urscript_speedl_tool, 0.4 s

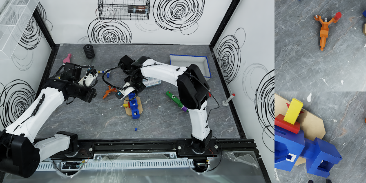R -3 773 495, -12 98 13, -65 -18 74, 16. L -214 708 436, 24 87 44, 88 1 -48, 50. Camera 860, 2 85 53, 100 -3 0

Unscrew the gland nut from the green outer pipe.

speedl(in_tool([0.001, -0.001, 0.003, -0.01, 0.00, 0.00]), a=5) # right
rq_move(211) # right
speedl(in_tool([0.000, 0.000, 0.000, 0.00, 0.00, 0.00]), a=5) # left
rq_move(116) # left
